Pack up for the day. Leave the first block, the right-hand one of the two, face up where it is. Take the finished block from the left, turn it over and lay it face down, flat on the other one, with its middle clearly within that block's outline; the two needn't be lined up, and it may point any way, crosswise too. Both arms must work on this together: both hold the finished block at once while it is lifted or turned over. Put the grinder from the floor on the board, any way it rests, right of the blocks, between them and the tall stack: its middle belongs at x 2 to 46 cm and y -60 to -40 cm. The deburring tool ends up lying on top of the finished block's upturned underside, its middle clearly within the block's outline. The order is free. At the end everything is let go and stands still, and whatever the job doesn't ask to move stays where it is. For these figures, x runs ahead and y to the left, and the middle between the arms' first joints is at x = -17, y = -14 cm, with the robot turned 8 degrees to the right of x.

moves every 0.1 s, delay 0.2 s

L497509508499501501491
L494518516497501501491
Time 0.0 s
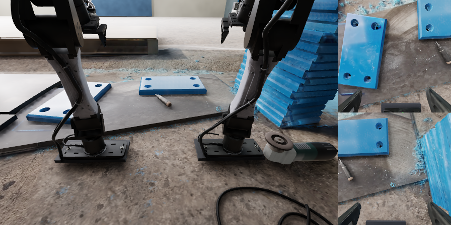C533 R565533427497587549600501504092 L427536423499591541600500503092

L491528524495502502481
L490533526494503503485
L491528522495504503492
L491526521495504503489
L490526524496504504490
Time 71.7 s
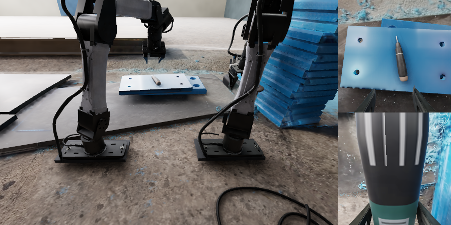C533 R581583433496599514599502517058 L482562458487586549598502521051

R498511542496501499490 L503487495503501499500
R498511532 L500489497
R497513530 L499494499
R498514531497501499490
R499515535497500499490
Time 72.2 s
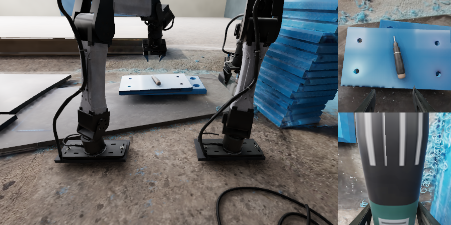C533 R580585447496599512599502517058 L483559456489585551598501519051

R498524534
R498533528
R498539515496501499490
R500540508497501499490
R502532502497501499490
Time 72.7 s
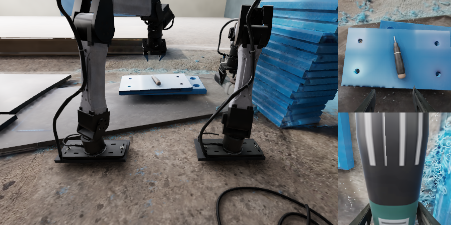C533 R579591461496599511598502517058 L483559456489585552598501519051

R502527496497501499490
R501523491495500499490
R500523488494500499490
R500520488494500499533
R500519489495500499533
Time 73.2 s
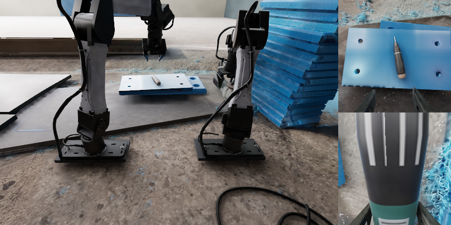C533 R579597465496599513599501517058 L483558456489585552598501519051

R500519489495500500526
R500523488493500500500
R499526485492500500500
R499525486492500500500
R499511489493500501500
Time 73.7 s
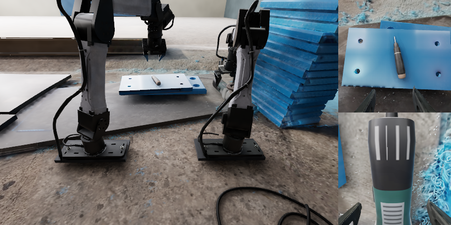C533 R579596465497599515599500517090 L483558456489585552598501519051

R499494494495500501500
R499478496498500501500
R501464503503500500500
R502467505505500500500
R502460502510500501500
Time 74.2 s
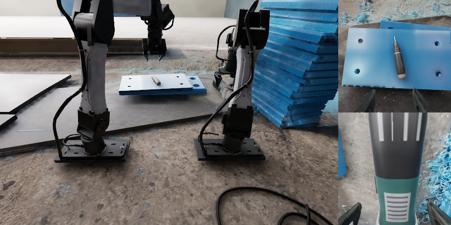C533 R579595461496600508599502517090 L483558456489585552598501519051

R503455499513500501500
R503452495513500502500
R501463494511500503500
R502475493508500504500
R502483492506499504500
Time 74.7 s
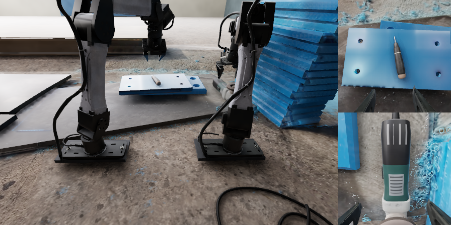C533 R579581461498598518599499516090 L483558456489585552598501519051

R501484493506499503500
R501483494506499503500
R501483495506498503500
R502484495505498503500
R502486495505499503500
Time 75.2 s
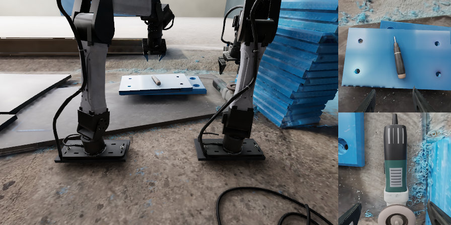C533 R579576459496597525599500516090 L483558456489585552598501519051

R501486495505499502500
R501487495505499502500
R501489497504499502500
R501492497503499502500
R501494498502499502500
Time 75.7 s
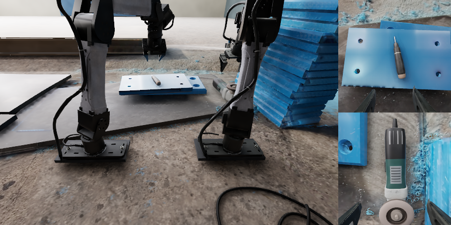C533 R579572458495596528599500516090 L483558456489585552598501519051

R501495498502499502500
R501495498502499502500
R501495498502499502500
R501495498
R500496499
hold
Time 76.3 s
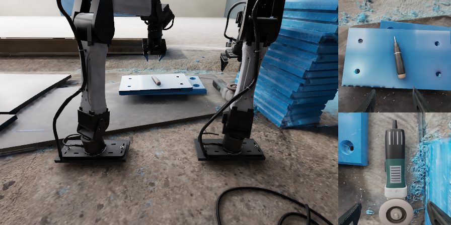C533 R580571457494595530599501516090 L483558456489585552598501519051

hold
hold
hold
hold
hold
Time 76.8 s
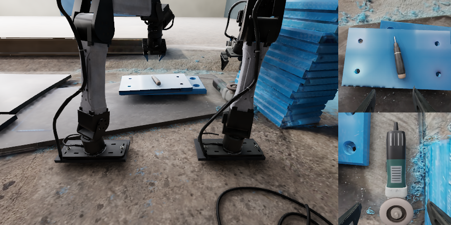C533 R579570457493595531599502517090 L483558456489585552598501519051

hold
hold
hold
hold
hold
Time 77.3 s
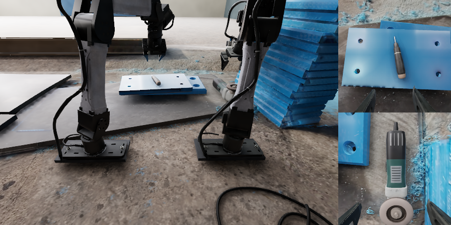C533 R579570457493595531599502517090 L483559456489585552598501519051

hold
hold
hold
hold
